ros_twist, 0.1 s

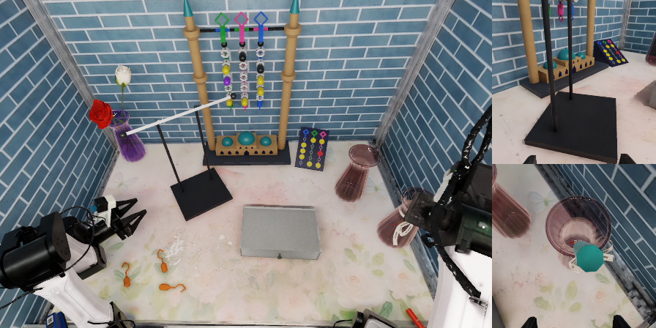R 210 -430 314, 54 -35 -77, -54 -84 1, 50. L 343 327 140, 69 -72 -1, -72 -69 0, 55. Camera -89 -39 847, 65 3 -76, 1 -100 -3

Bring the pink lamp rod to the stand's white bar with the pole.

right_twist: {linear: {x: -0.012, y: -0.029, z: -0.010}, angular: {x: -0.01, y: 0.02, z: -0.11}}
right_gripper: {position: 0.050}
left_twist: {linear: {x: 0.026, y: 0.018, z: -0.021}, angular: {x: -0.02, y: 0.01, z: -0.03}}
left_gripper: {position: 0.055}
